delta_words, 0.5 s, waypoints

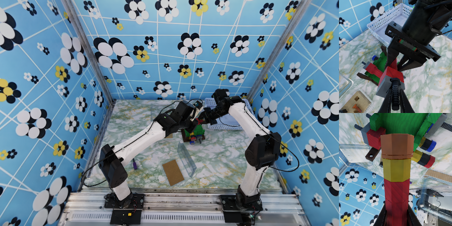R 170 683 498, -66 75 7, 34 38 -86, 26. L 128 616 451, 57 64 51, 66 0 -75, 9. Camera 896, 0 77 64, 100 0 0

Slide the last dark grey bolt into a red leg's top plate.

R away 1 tipaway 0 close 26 L left 8 down 12 away 2 tipaway 0 close 9
